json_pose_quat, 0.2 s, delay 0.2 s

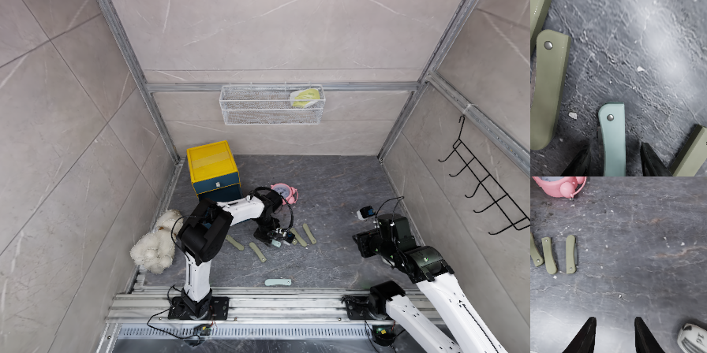R 189 -252 168, 62 17 -77, 26 -97 0, 34. L 245 53 21, -14 -21 -97, -87 49 2, 41. Camera -135 70 875, 65 1 -76, 0 -100 -1
{"right": {"position": [0.189, -0.252, 0.168], "rotation": [0.044, -0.933, -0.125, -0.336], "gripper": 0.034}, "left": {"position": [0.245, 0.053, 0.021], "rotation": [0.114, 0.505, -0.854, 0.054], "gripper": 0.041}}

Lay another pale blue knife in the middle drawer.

{"right": {"rotation": [0.044, -0.932, -0.125, -0.336], "gripper": 0.033}, "left": {"position": [0.245, 0.049, 0.015], "rotation": [0.109, 0.506, -0.853, 0.062]}}
